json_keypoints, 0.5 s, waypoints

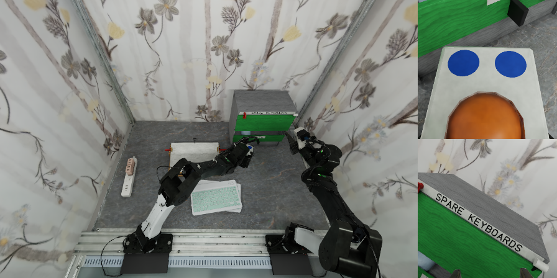R 384 -308 330, 94 34 7, 27 -83 49, 41. L 413 -135 95, 67 -45 -59, -53 -84 5, 75. Camera -107 61 878, 63 -1 -78, 0 -100 2
{"right": {"points": [271.9, -349.0, 321.6, 376.1, -282.4, 315.1, 392.5, -333.4, 345.0]}, "left": {"points": [332.8, -80.8, 165.7, 387.4, -175.3, 96.8, 438.0, -95.2, 92.3]}}

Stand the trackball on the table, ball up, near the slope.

{"right": {"points": [331.0, -377.6, 335.3, 444.3, -332.3, 314.4, 453.3, -392.1, 322.4]}, "left": {"points": [339.8, -82.3, 113.6, 414.4, -153.4, 46.5, 439.6, -106.5, 46.0]}}
